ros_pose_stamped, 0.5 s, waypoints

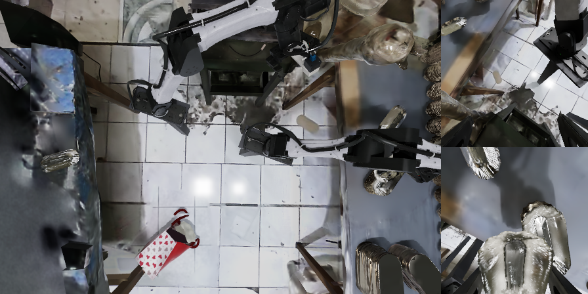R 88 -636 146, 7 -2 -100, -61 -80 -2, 67. L 222 -180 224, -30 -57 -77, -77 62 -16, 91. Camera -122 -42 860, 7 0 -100, 34 -94 3
right_pose: {position: {x: 0.0879, y: -0.6356, z: 0.1465}, orientation: {x: -0.947, y: 0.319, z: -0.035, w: 0.001}}
right_gripper: {position: 0.0666}
left_pose: {position: {x: 0.2219, y: -0.1802, z: 0.2237}, orientation: {x: 0.383, y: -0.858, z: 0.212, w: 0.268}}
left_gripper: {position: 0.0906}

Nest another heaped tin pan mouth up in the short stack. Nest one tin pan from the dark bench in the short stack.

right_pose: {position: {x: 0.0671, y: -0.6790, z: 0.1268}, orientation: {x: -0.987, y: 0.158, z: -0.005, w: -0.007}}
right_gripper: {position: 0.0258}
left_pose: {position: {x: 0.2220, y: -0.1802, z: 0.2235}, orientation: {x: 0.383, y: -0.858, z: 0.213, w: 0.267}}
left_gripper: {position: 0.0916}
